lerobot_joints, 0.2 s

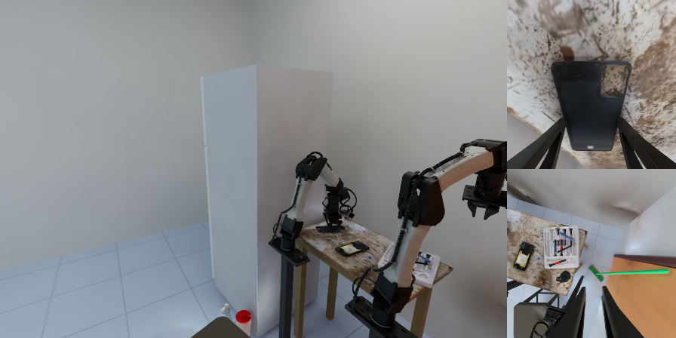R joints -19 100 125 -93 -15 -33, 347 -302 314, 42 13 -90, 29 -96 0, 22. L joints 7 109 69 -49 0 35, 333 273 15, 1 0 -100, -47 -88 -1, 70. Camera -649 -558 648, 49 84 -24, 86 -51 0
{"right_j1.pos": -18.6, "right_j2.pos": 100.2, "right_j3.pos": 124.6, "right_j4.pos": -92.9, "right_j5.pos": -15.1, "right_j6.pos": -33.1, "right_grip.pos": 24, "left_j1.pos": 7.4, "left_j2.pos": 109.0, "left_j3.pos": 69.1, "left_j4.pos": -49.5, "left_j5.pos": -0.1, "left_j6.pos": 35.5, "left_grip.pos": 75}

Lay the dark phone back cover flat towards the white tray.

{"right_j1.pos": -18.6, "right_j2.pos": 100.2, "right_j3.pos": 124.6, "right_j4.pos": -92.9, "right_j5.pos": -15.1, "right_j6.pos": -33.1, "right_grip.pos": 24, "left_j1.pos": 7.4, "left_j2.pos": 105.6, "left_j3.pos": 69.5, "left_j4.pos": -50.0, "left_j5.pos": -0.1, "left_j6.pos": 35.1, "left_grip.pos": 70}
